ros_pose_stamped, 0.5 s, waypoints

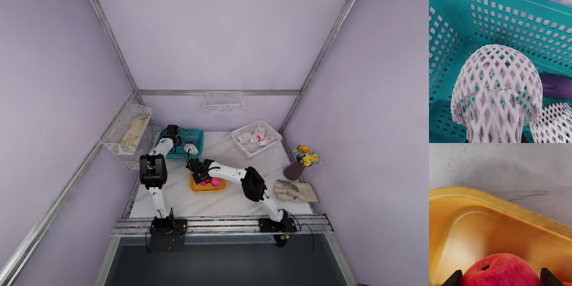R 270 128 55, 29 11 -95, 44 -90 3, 70. L 519 341 120, 57 19 -80, 33 -94 2, 29. Camera -127 54 891, 64 -1 -77, -1 -100 0
right_pose: {position: {x: 0.2698, y: 0.1280, z: 0.0553}, orientation: {x: -0.962, y: -0.225, z: -0.154, w: 0.022}}
right_gripper: {position: 0.0703}
left_pose: {position: {x: 0.5187, y: 0.3412, z: 0.1200}, orientation: {x: -0.934, y: -0.163, z: -0.315, w: 0.046}}
left_gripper: {position: 0.0286}

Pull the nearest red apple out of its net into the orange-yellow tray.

right_pose: {position: {x: 0.2613, y: 0.1350, z: 0.0466}, orientation: {x: -0.961, y: -0.234, z: -0.147, w: 0.026}}
right_gripper: {position: 0.0594}
left_pose: {position: {x: 0.5136, y: 0.3450, z: 0.0967}, orientation: {x: -0.939, y: -0.170, z: -0.293, w: 0.053}}
left_gripper: {position: 0.0183}
